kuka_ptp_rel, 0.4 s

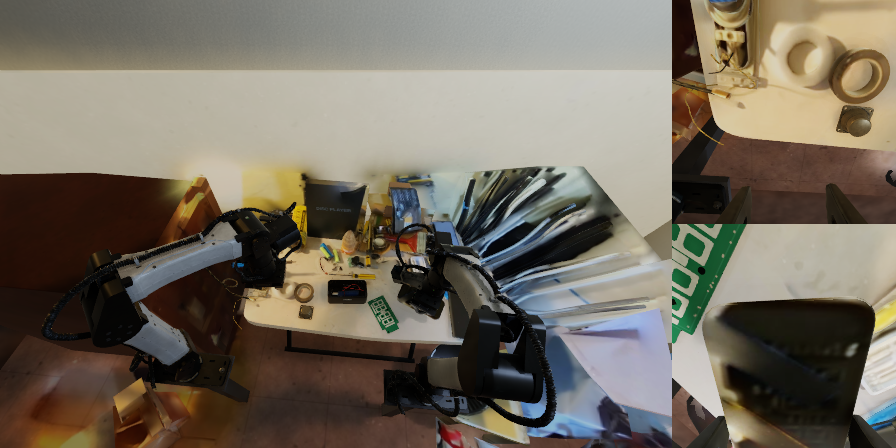R joints -1 80 50 -60 0 -65, 219 -315 63, 2 0 -100, 90 -44 1, 70. L joints -45 90 76 -77 0 -50, 190 118 136, 0 0 -100, 9 -100 0, 45. Camera -126 -69 826, 62 3 -79, 8 -100 2

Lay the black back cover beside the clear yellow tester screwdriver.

R: PTP_REL {A1 -5.49, A2 -2.86, A3 -6.74, A4 3.70, A5 -0.22, A6 -17.97}
R: GRIP(64.6)
L: GRIP(45.7)
